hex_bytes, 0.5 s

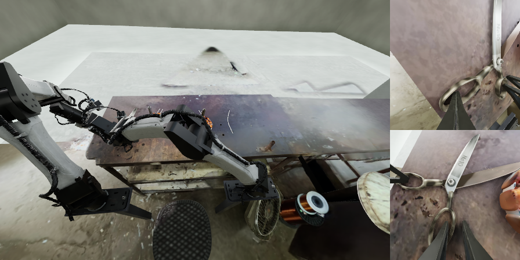R -313 533 367, -32 75 58, 93 12 35, 25. L -463 534 419, 46 88 15, 88 -41 -25, 0. Camera 549, 3 79 61, 100 -4 0

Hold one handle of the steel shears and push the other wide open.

80A7FC7F8800800800B9D8057E980A7F780D803FFF
